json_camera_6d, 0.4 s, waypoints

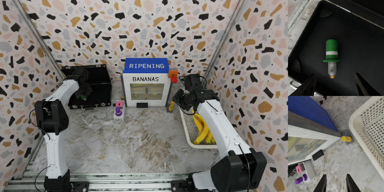R 181 26 719, -16 8 98, 76 65 7, 34. L -427 -18 930, -32 26 91, 81 -42 40, 65. Camera 795, 1 -64 -77
{"right": {"position": [0.181, 0.026, 0.719], "rotation": [0.634, -0.756, 0.164, 0.758, 0.649, 0.066], "gripper": 0.034}, "left": {"position": [-0.427, -0.018, 0.930], "rotation": [-0.489, -0.869, 0.075, 0.812, -0.422, 0.402], "gripper": 0.065}}

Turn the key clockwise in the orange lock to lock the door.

{"right": {"position": [0.180, 0.008, 0.697], "rotation": [0.333, -0.941, -0.061, 0.936, 0.321, 0.145], "gripper": 0.034}, "left": {"position": [-0.427, -0.004, 0.935], "rotation": [-0.495, -0.862, 0.110, 0.807, -0.410, 0.424], "gripper": 0.064}}
